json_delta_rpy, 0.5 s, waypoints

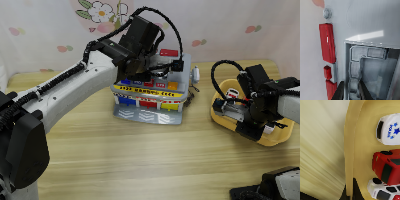R 190 -297 54, 5 -6 -100, 79 -61 8, 2. L 403 -34 157, 54 -31 -78, -77 20 -61, 24. Camera -47 25 752, 48 -7 -88, -14 -99 0

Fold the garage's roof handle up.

{"right": {"position": {"x": 28.1, "y": 24.7, "z": 11.2}, "rotation": {"roll": -1.1, "pitch": -2.6, "yaw": -26.9}, "grip": 0.00}, "left": {"position": {"x": -1.2, "y": 0.4, "z": 15.0}, "rotation": {"roll": -1.0, "pitch": -1.0, "yaw": 0.0}, "grip": 0.24}}
